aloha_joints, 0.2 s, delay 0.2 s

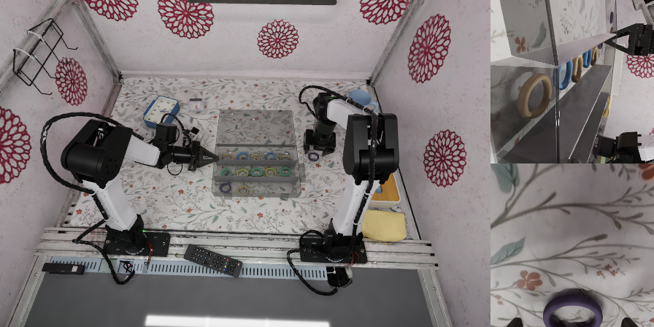R joints 4 112 76 -56 0 11, 348 -280 27, 0 0 -100, -12 -99 0, 59. L joints -13 106 36 24 62 -47, 292 81 54, 11 -94 -33, 3 -33 94, 0. Camera -178 -43 831, 50 2 -86, 3 -100 0
[-0.230, 1.848, 0.620, 0.425, 1.087, -0.819, 0.00, 0.063, 1.951, 1.328, -0.974, -0.004, 0.191, 0.63]

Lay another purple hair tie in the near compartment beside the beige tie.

[-0.230, 1.852, 0.619, 0.386, 1.063, -0.799, 0.00, 0.063, 1.995, 1.291, -0.900, -0.004, 0.200, 0.29]
